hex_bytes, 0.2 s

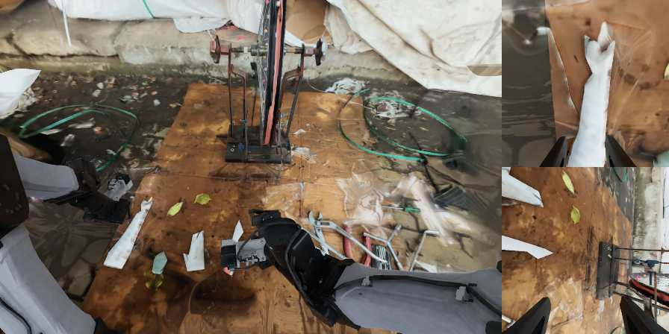R 7 509 211, -47 55 69, -5 -80 60, 71. L -408 641 297, 1 99 17, 99 1 -10, 38. Camera 711, 0 79 61, 100 0 0

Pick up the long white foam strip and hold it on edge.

94E6F788B7F88F961E3D87B682A8737FE813803954
